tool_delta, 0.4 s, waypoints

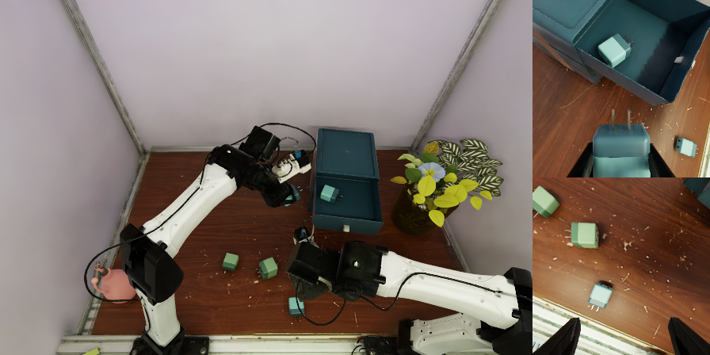R 113 711 268, -12 91 40, 90 -7 43, 78. L 57 632 455, 59 78 19, 40 -8 -91, 40. Camera 893, 0 78 63, 100 0 0

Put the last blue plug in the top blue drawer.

R430445569489497544501 L610548549501522465485
